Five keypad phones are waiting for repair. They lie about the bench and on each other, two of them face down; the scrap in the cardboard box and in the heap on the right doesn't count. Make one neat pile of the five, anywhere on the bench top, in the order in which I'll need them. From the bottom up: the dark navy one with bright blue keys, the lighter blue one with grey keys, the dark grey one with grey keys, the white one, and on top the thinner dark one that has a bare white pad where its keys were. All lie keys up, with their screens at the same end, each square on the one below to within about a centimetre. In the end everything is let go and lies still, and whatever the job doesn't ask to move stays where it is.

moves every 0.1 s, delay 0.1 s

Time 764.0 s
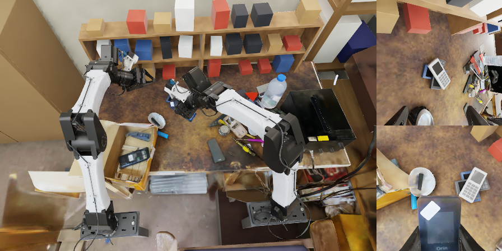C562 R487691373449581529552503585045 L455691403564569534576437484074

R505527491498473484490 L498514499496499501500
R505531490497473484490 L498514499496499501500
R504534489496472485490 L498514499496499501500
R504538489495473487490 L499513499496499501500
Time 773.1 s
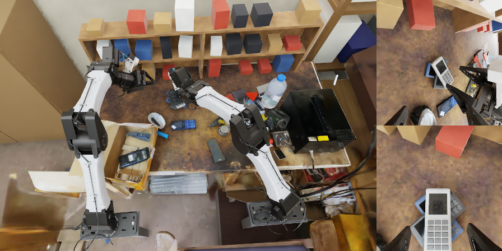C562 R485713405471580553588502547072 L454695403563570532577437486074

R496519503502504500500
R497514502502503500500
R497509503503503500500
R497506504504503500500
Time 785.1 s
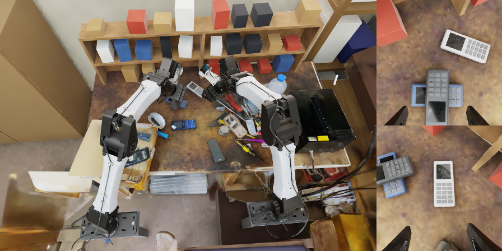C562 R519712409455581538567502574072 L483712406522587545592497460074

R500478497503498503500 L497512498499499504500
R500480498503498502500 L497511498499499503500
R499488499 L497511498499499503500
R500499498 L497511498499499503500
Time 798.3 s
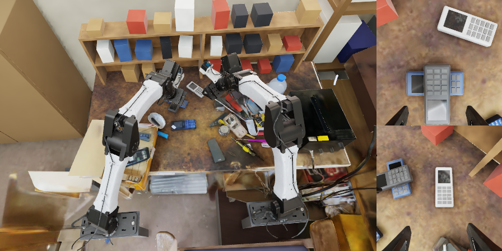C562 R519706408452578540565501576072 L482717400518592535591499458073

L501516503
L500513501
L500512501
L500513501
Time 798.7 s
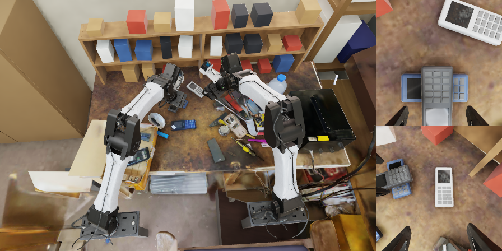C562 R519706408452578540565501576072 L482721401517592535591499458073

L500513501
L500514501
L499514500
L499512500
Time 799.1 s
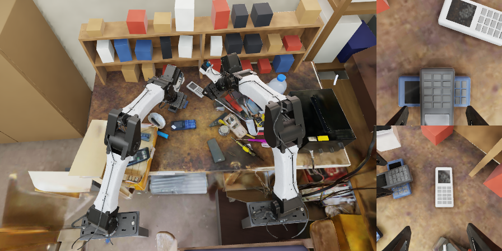C562 R519706408452578540565501576072 L482724401517592535591499458073

L499509499
L499506499
L499506499
L499505499
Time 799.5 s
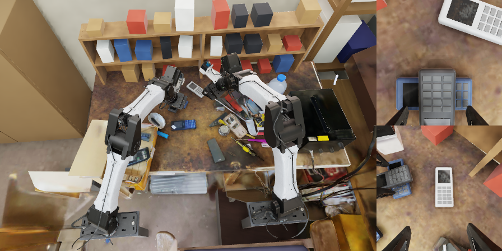C562 R519706408452578540565501576072 L482725401517592536591499458073

L499505499
L499505498
L499505498
L499505498
L499505499
L498506498
L499505498
L499505498
L499503499
L499503500
L499503500
L499503499
L499503500
L499503500
L499503499
L499503500
L499503499
L499503499
L499503499499499500462
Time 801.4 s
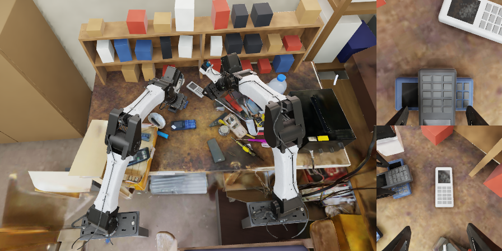C562 R519706408452578540565501576072 L482725401517592535591499459073

L499503499499499500462
L499503499500499500480
L499502499500500500492
L499503499499500500492
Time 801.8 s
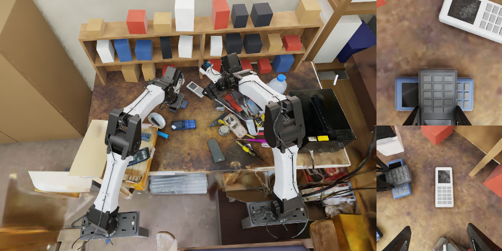C562 R519706408452578540565501576072 L482726401517592535591499459044

L499503499499500500492
L499490498
L498477497
L499464489499503501490
L500452484500505501490
L501442480501508501490
L502442485503507499490
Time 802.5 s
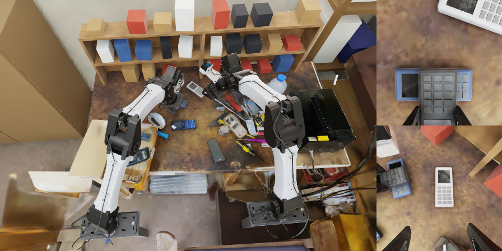C562 R519706408452578540565501576072 L481724398515594531591499458044

L502444478503509499490
L502451470502511500490
L502457459500513500490
L504462468501511500490
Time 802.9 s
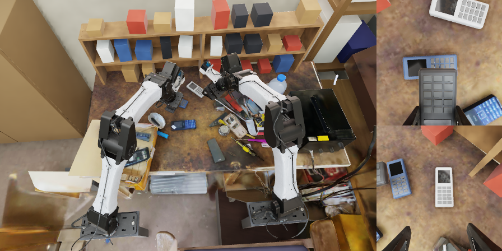C562 R519706408452578540565501576072 L481713391516594530587501451044

R493498499500498500500 L505463468502512499490
R487496498500496500500 L504465466502513499490
R482495498500495500500 L503467457501514499490
R483496497500495500500 L505468469503512498490
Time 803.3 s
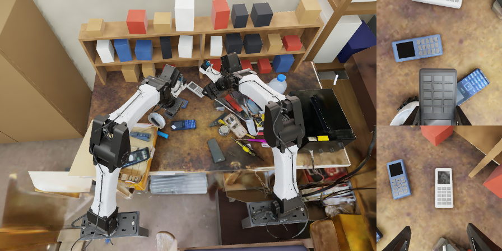C562 R519706409452578540565501576072 L481708382517595527583501444044

R474496494499493500500 L506468468503513497490
R468496492499491499500 L506472464503514497490
R461495492499490499500 L504475456502515498490
R470497490498491499500 L506475468503512498490
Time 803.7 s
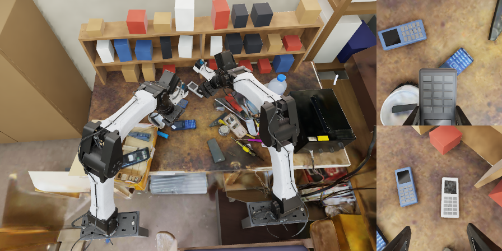C562 R511703410450578538561500579072 L481704369519596523575501434044

R471501489498491499500 L508474470504513497490
R471504490498491499500 L506478466504515497490
R465504492498491499500 L504483455502517498490
R471504491498492499500 L505482466502514497490
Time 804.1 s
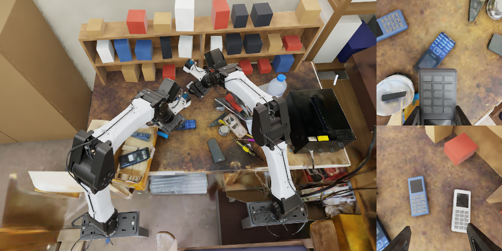C562 R501702409447578535554499584072 L482702358521596520566501425044

R471509489498492499500 L507483468503515496490
R473514489498492499500 L506488466503515496490
R471517493498492499500 L505493460502516497490
R475516492498493499500 L506490469502514496490
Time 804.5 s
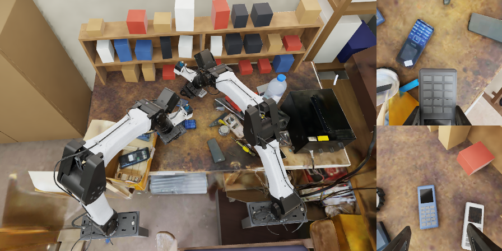C562 R492705408445578531548500588072 L482702346523596516556501417044

R482518492498494499500 L507493480503512496490
R490517492498496499500 L506497487503510496490
R493515496499497500500 L505501487503509496490
R493515497500497500500 L505500489503508496490
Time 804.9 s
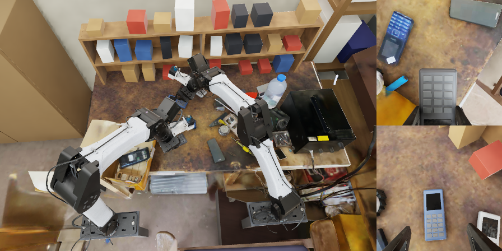C562 R487710407445579527545501590072 L482705339524596513547500412044

R493513497500497501500 L505493494504506495490
R494515496500497500500 L506490496504506494490
R494516495499497500500 L506490496504505495490
R493517495499497500500 L506492494503506495490
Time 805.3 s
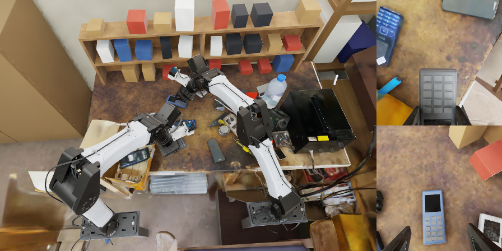C562 R486712407444578527544500590072 L482707337524596512543500410044

R493516495499497500500 L505493494502505496490
R493516494499497500500 L505493494502505495490
R493515494499497499500 L505493494502505495490
R494513494 L505491495502504495490
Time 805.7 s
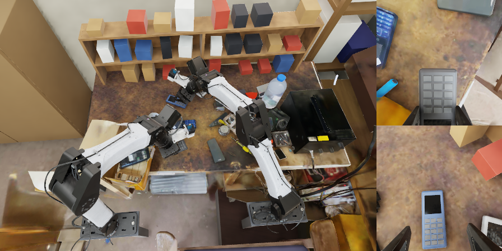C562 R485714408444578527543500590072 L482709335525596511540500408044

R495511495 L505488496503504496490
R496508496 L505486498503503495490
R496505496 L504487498503503496490
R496505496 L503487498502502496490
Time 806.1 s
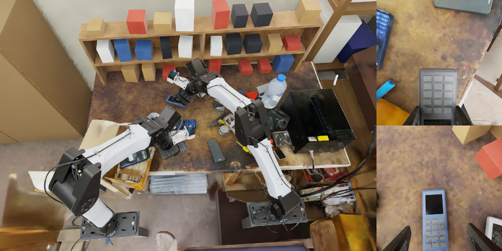C562 R485716407444579526543500590072 L483710335525596511539500408044

R496505496 L503488498502502496490
R496505496 L503488497502502496490
R496505496 L503488497502502496490
R496505496 L503488498502502496490
R497505497 L503487498502502496490
R498505497 L503487498502502496490
R499504498 L503487498502502496490
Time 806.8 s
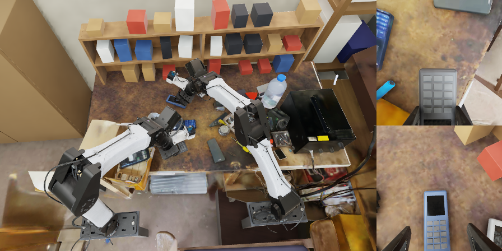C562 R484717407444579526542500591072 L483710335525596511539500408044

L503487498502502496490
L503487498502502496490
L503489498502502496490
L502494498
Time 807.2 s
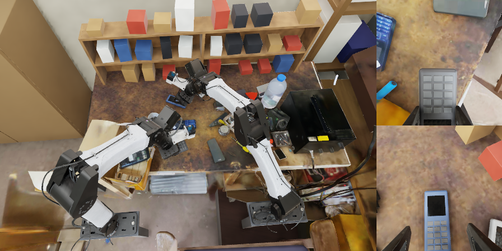C562 R484717406444579526542500591072 L483708335528595512538501407044

L500499498
L500502499
hold
hold
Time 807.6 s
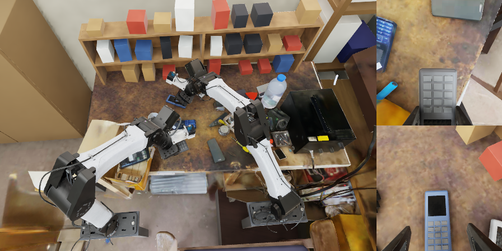C562 R484717406444579525541500591072 L483707334529595512537501407044

R499509500
R497516500
R496520500
R496519500
R497510501
